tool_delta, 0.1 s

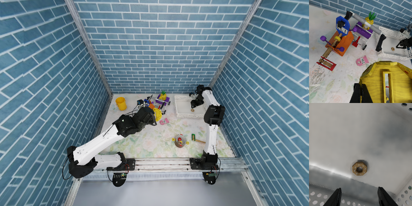R 415 786 635, -2 99 11, 92 -3 39, 57. L -31 554 368, 26 62 74, 93 -37 -2, 4. Camera 864, 1 76 65, 100 -1 0

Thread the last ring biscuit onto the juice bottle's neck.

R496503509503498498501 L500500500500500500496
